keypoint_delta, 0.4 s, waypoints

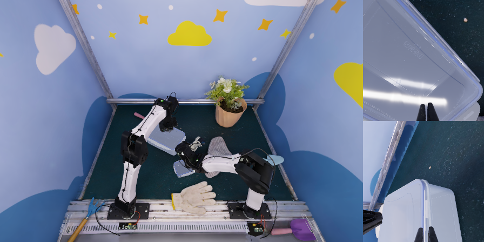R 24 770 464, -16 45 88, 50 81 -32, 1. L -63 742 533, 6 99 11, 96 -9 26, 0. Camera 876, 1 77 64, 100 -1 0

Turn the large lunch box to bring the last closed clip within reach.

R479513485577505500571496498 L498500500497501497497501497
